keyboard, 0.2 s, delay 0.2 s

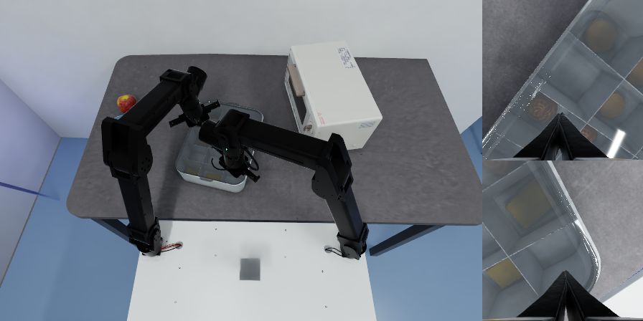R -30 783 383, 2 100 -1, 72 -2 -69, 0. L -154 785 571, 7 99 15, 92 -12 38, 0. Camera 885, -1 88 48, 100 2 0

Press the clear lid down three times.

R> d1
